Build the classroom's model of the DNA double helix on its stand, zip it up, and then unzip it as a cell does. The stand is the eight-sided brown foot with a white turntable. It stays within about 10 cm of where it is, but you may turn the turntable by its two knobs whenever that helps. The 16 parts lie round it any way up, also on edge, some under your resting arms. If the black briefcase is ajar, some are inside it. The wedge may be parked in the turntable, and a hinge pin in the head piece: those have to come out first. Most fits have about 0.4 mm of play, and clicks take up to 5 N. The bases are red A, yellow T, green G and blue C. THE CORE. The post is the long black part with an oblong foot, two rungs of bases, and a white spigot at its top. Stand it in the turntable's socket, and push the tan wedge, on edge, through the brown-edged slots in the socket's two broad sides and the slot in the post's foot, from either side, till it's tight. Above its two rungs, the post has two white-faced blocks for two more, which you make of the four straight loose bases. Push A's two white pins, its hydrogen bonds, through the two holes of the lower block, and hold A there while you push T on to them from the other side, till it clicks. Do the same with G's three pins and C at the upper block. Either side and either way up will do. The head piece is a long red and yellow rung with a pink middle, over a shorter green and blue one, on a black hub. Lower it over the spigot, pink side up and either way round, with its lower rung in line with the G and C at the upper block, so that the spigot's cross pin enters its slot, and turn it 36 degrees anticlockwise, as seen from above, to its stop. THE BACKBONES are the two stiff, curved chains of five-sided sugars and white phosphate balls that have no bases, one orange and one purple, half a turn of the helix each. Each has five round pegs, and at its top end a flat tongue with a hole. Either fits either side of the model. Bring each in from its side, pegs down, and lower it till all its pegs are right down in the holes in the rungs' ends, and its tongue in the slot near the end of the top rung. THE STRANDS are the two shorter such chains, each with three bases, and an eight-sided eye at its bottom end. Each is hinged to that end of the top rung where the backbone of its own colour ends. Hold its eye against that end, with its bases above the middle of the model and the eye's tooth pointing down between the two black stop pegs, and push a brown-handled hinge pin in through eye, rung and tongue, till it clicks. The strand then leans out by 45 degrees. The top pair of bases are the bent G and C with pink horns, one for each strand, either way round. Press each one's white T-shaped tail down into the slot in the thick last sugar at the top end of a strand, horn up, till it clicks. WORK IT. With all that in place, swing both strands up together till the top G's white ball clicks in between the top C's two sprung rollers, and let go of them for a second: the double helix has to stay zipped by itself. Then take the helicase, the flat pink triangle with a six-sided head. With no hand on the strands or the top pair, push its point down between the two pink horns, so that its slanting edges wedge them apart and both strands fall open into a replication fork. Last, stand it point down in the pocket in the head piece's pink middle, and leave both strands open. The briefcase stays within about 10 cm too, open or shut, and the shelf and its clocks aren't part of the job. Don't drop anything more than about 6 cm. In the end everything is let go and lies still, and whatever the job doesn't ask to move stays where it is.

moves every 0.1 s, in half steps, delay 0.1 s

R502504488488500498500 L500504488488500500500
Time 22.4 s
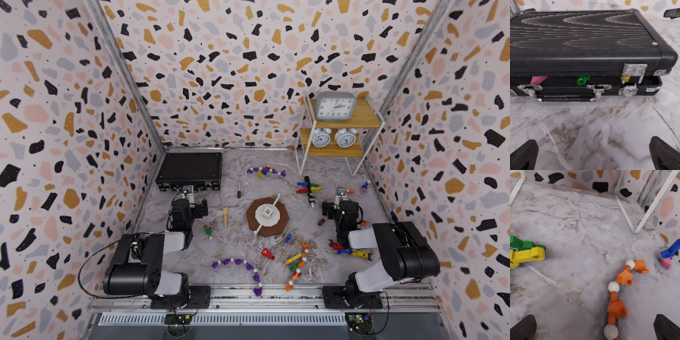C551 R599703376524542588596476485093 L437701374493544589600502507094

R501508476476500499500 L499508476478500501500
R498488471472498500500 L500486472474500500500
R494466475473496502500 L502462474476502499500
R480468485454492510460 L513460482458506498460
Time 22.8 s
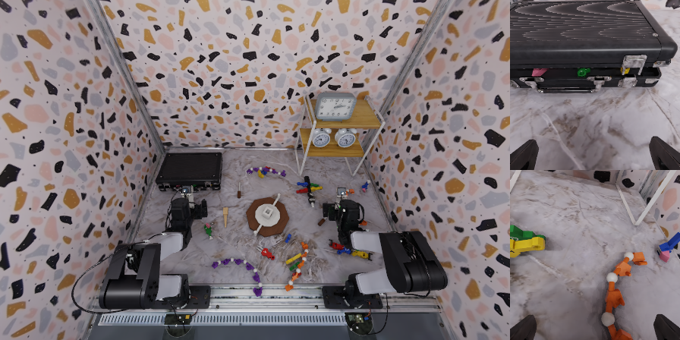C551 R598700374524548584596475487093 L437698371493550586600503507094

R469484491433488517460 L520474485438508495460
R460454480416486524460 L530454474420512494460
R456426453405486529460 L537434451408514493460
R458396413409488529460 L538408419412514493460
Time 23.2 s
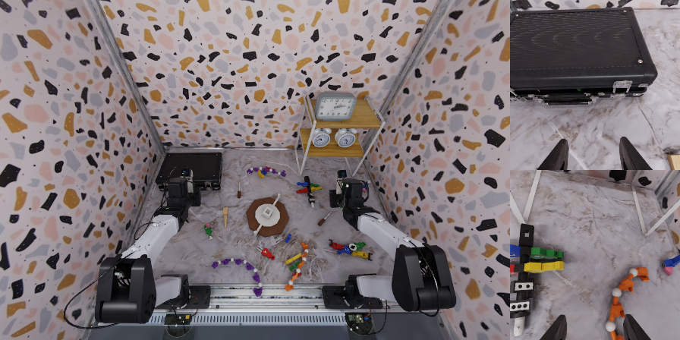C551 R592683380512567573598482500025 L439681376497567574600503502024

R464386384413492530475 L536398394418512492476
R473384367426496526493 L528402379430510494494
R479386366438498523500 L523404382442508496500
R487414381453498517500 L517424399456506496500
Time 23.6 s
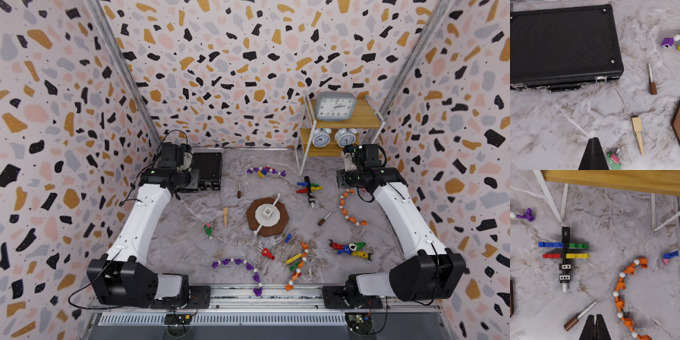C551 R588655372501583556600494508000 L444655369502582557600500495000

R492434400466500513500 L514438417468504495500
R494462418472500510500 L510464431474502496500
R495474435477502507500 L510476445478502497500
R499490453481502505500 L508494459480502497500
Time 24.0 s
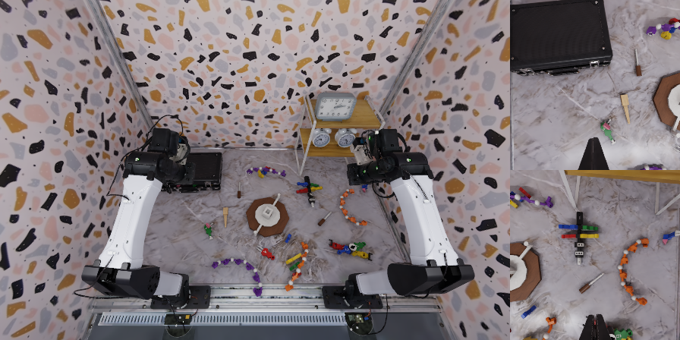C551 R587643363496587550600500509000 L445644361504585552600499493000

R501502468485502504500 L506504473484500498500
R501508476488502502500 L505510480486500498500
R502506484492502503500 L506508485490500497500
R502504488494502501500 L506504489494500497500
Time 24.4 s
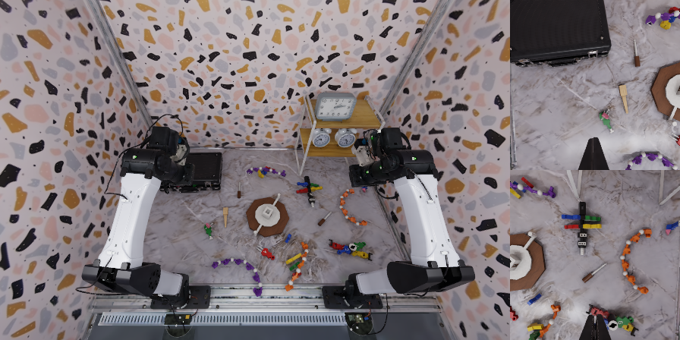C551 R586642359495589545600501509000 L445644358504588547600499493000

R501502490496502501500 L505500491
R501502492 L505500493
R501500496 L503498494
hold
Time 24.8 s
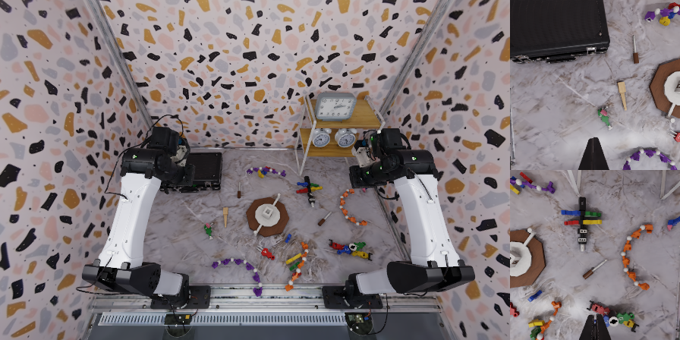C551 R586643358495590543600502508000 L446644357505589546600498493000

hold
hold
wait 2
L499498563522500499500
L501496621543498496500
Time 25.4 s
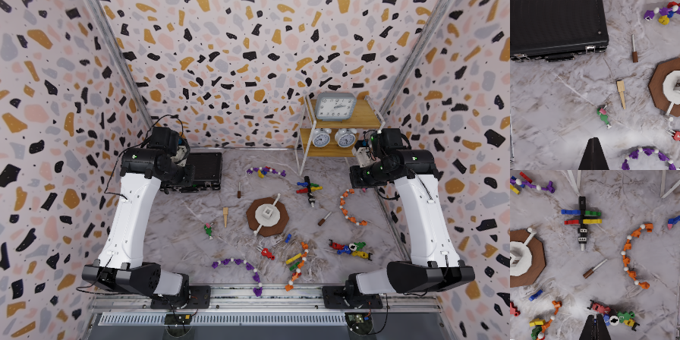C551 R586643358495590543600502508000 L446644358505588547600498493000

L493520663555496496500
L486538680559496496500
L473552674563494497500
L466548667569494500500
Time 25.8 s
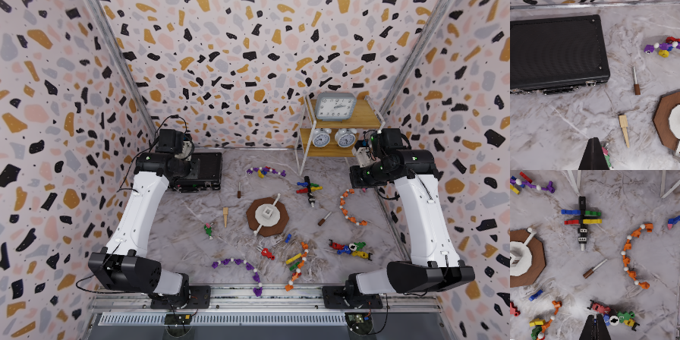C551 R586643358495590543600502508000 L446652376507579561600496494000

L458560639568494502500
L450568620566492504500
L450564580558492504500
L456548550552494505500
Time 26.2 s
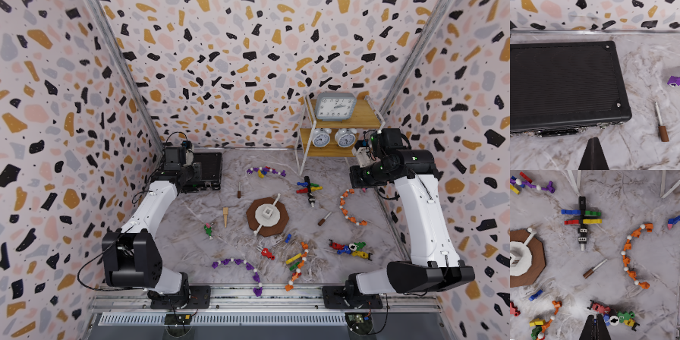C551 R586643358495590543600502508000 L441672391504566575600496498000

L461526533550496505500
L461516529551496507500
L462520511546496507500
L467528491539494508500
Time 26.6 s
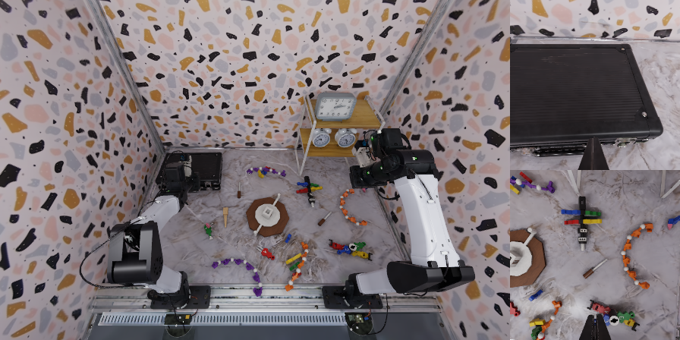C551 R586643358495590543600502508000 L436685393501554584600496501000

L472518484531496507500
L475508488527496508500
L477496495529496508500
L477496493527496508500
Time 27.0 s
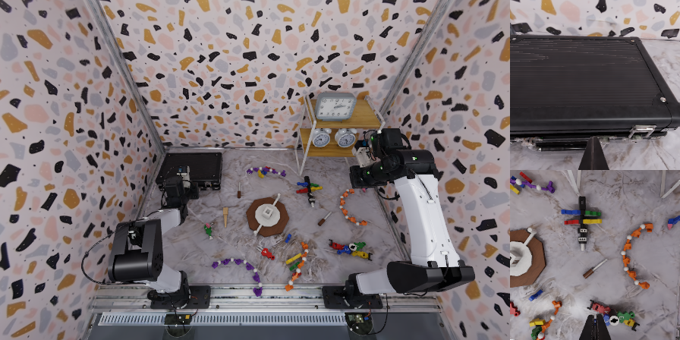C551 R586643358495590543600502508000 L433692390499546589600496503000

L477500493525496508500
L476496497525496508500
L478494499527496508500
L478494497527498508500
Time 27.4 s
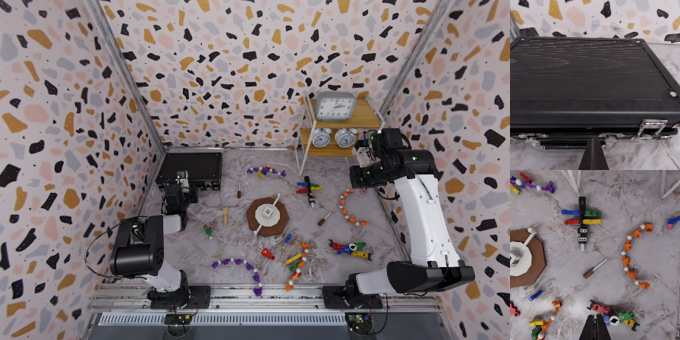C551 R586643358495590543600502508000 L431696388497539592600497505000

L479494495527498508500
L479492495527496508500
L481494493525496508500
L481498493523496509500
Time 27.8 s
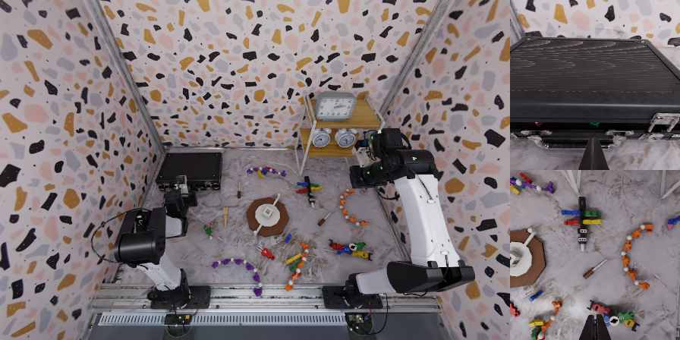C551 R586643358495590543600502508000 L429699387495533594600497506000

L478504487521496509500
L478508483519496509500
L479512477517496509500
L481512477517496509500
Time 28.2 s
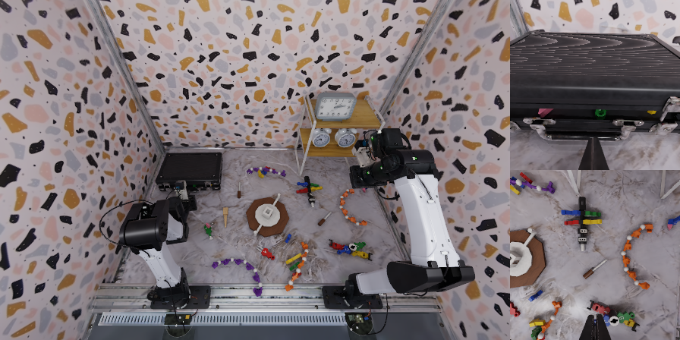C551 R586643358495590543600502508000 L427706385493529595600498508000

L486498484515496506500
L487484492515498506500
L490470497515498506500
L490476497511498506500
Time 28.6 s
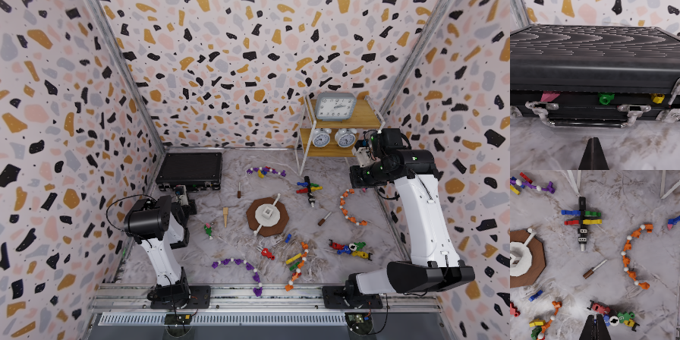C551 R586643358495590543600502508000 L426708384493527596600498508000

L491484493507498505500
L491488493505498505500
L491490493505498505500
L495494495
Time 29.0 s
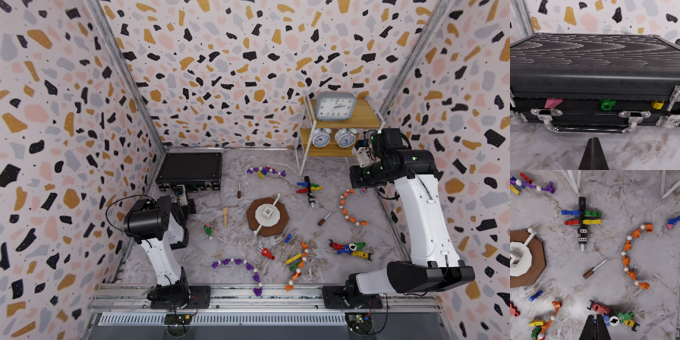C551 R586643358495590543600502508000 L426706384492524597600499509000

L498496498
hold
L500504498
L500506498
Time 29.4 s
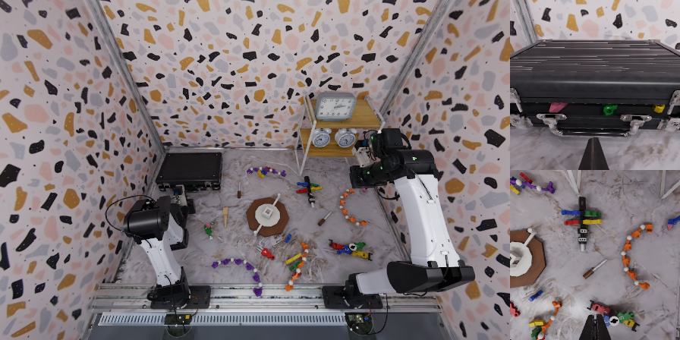C551 R586643358495590543600502508000 L425705383491521597600500509000

L500506500
L500506500
L500504500
hold
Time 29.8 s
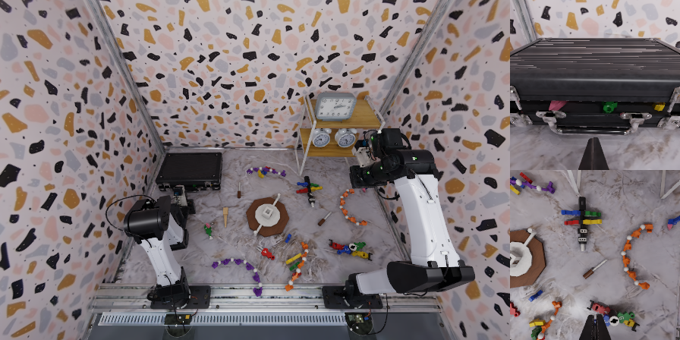C551 R586643358495590543600502508000 L425705383491522597600500509000

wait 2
L499508510496500501500
L497516522494498501500
L495518532493500503500
L497520536493500503500
L499518534
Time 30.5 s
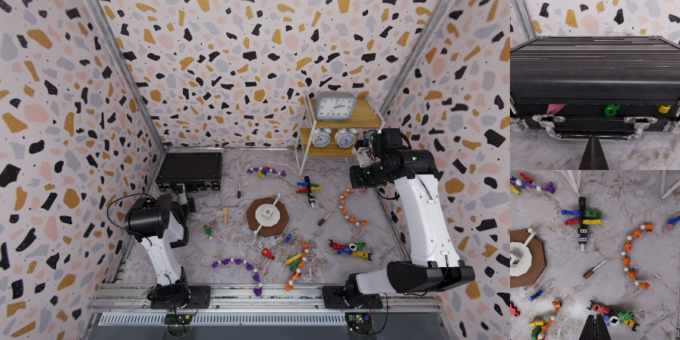C551 R586643358495590543600502508000 L425707386491523597600501509000

L501516536
L499514536
L503512537
L505510537
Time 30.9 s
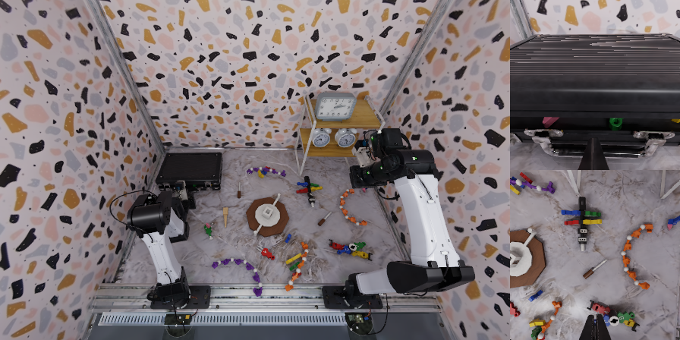C551 R586643358495590543600502508000 L423709392490524597600502509000

L507510537
L505486533500502500500
L506460527506502499500
L506438527512502500500
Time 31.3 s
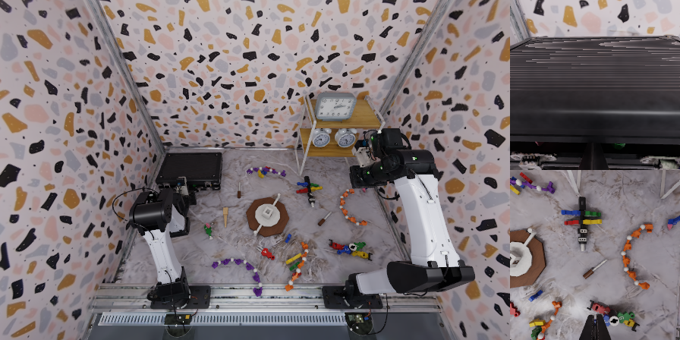C551 R586643358495590543600502508000 L423709397491524597600502509000

L506412531518500501500
L504392543526500502500
L502370555536500503500
L501352565544500504500
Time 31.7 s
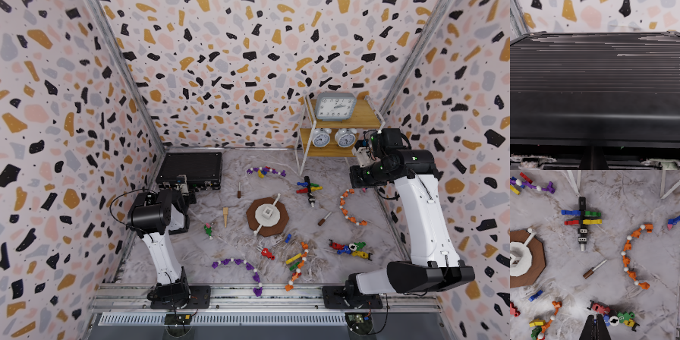C551 R586643358495590543600502508000 L423709398491528595600502509000

L502358557544500504500
L502346557548500505500
L504362543544500504500
L502352553548502503500
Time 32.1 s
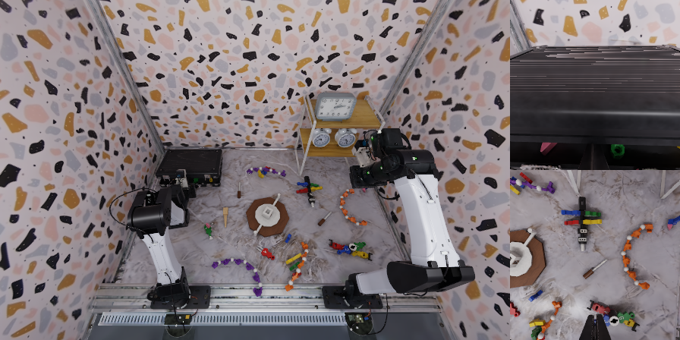C551 R586643358495590543600502508000 L423703403490524597600502510000

L504362545544502502500
L504350555548502503500
L505348561550502503500
L506360553546502503500
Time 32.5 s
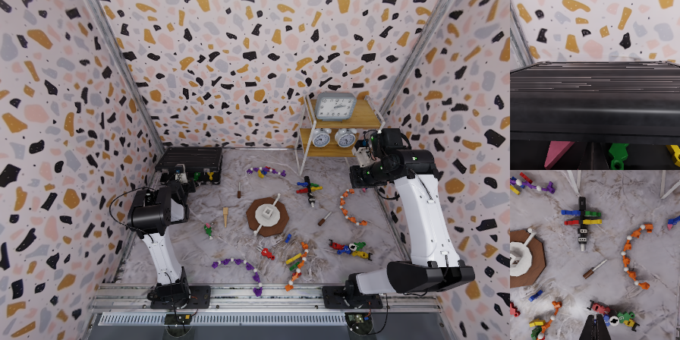C551 R586643358495590543600502508000 L422696409490515598599503510000

L508366556546502503500
L508386560540502502500
L508392570540502502500
L507398576534502501500
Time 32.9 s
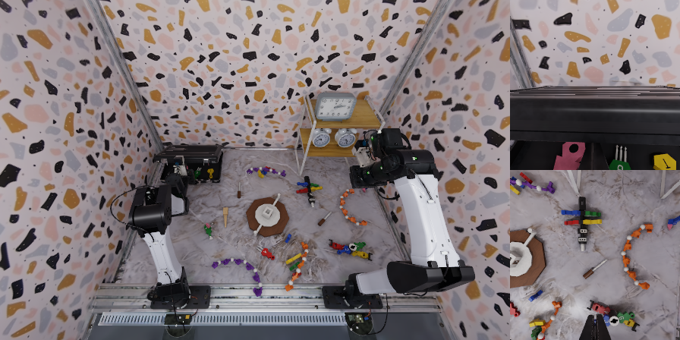C551 R586643358495590543600502508000 L421688417490506599599503510000

L507404576528502500500
L507406576524502499500
L507410576520502499500
L509414576520502499500
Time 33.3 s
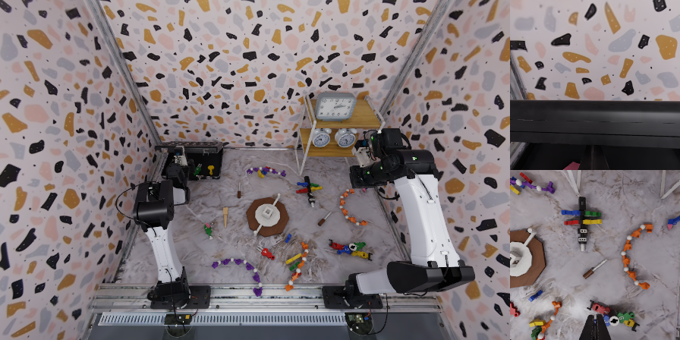C551 R586643358495590543600502508000 L420682427490501600599504510000

L509418574518502499500
L511430552518502499500
L512434546516502498500
L512436544518502499500
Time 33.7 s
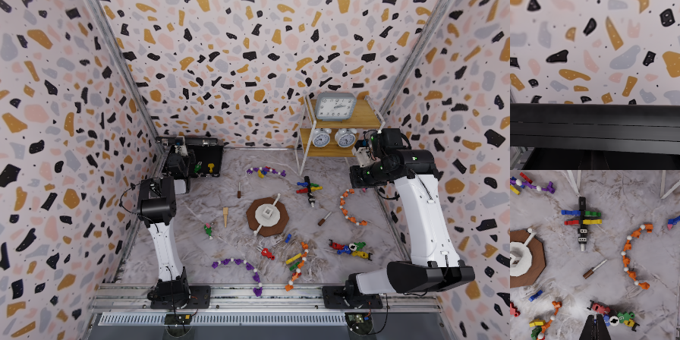C551 R586643358495590543600502508000 L420678437491499600599504510000

L511432550518502499500
L513434536518502499500
L514438530518502499500
L514440528518502499500
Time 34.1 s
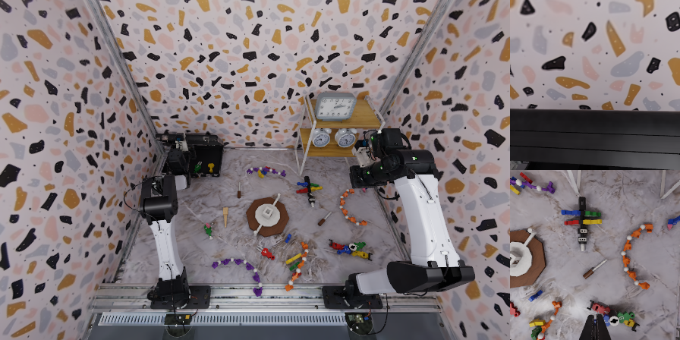C551 R586643358495590543600502508000 L419676443491497600599504509000

L514440530518502499500
L514440528518502499500
L512440526516502498500
L513442524516502498500
